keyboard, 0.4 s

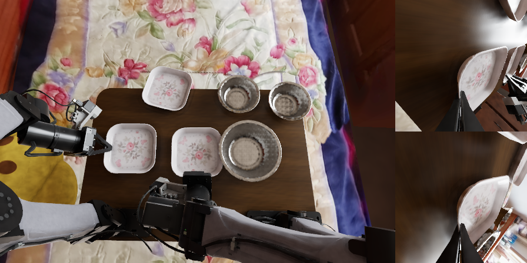R -3 573 40, 2 83 56, 0 -56 83, 2. L -263 571 118, 57 82 -1, 82 -57 -2, 2. Camera 609, -1 96 28, 100 1 0

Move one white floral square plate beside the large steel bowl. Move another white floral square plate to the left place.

R> x2 L> f1 x2
